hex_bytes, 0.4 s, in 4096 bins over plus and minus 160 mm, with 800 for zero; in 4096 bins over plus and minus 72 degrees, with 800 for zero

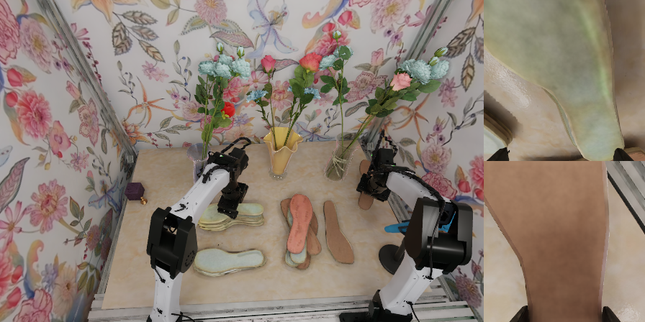R 475 802 520, 22 91 34, 85 0 -53, 50. L -34 757 432, 13 99 1, 35 -5 94, 73. Camera 883, -2 76 65, 100 2 0

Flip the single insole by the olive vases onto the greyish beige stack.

5218AF34983080781C9E176576E72763778AB3B376
